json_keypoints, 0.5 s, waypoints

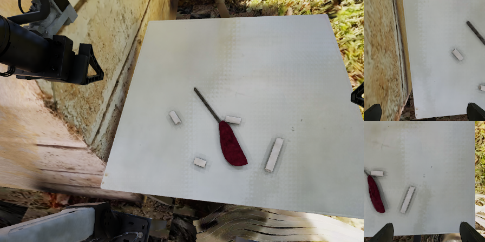R 281 -269 291, 47 0 -88, 4 -100 1, 73. L 274 271 301, 44 -2 -90, -2 -100 2, 92. Camera 59 -5 550, 46 17 -87, 18 -98 -9
{"right": {"points": [224.7, -269.1, 396.9, 279.2, -222.2, 290.2, 282.4, -315.0, 291.4]}, "left": {"points": [221.4, 274.4, 408.2, 273.3, 215.3, 301.7, 275.5, 327.4, 299.6]}}

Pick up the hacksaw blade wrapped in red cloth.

{"right": {"points": [225.8, -146.3, 244.9, 280.7, -78.1, 150.7, 303.3, -167.0, 144.5]}}
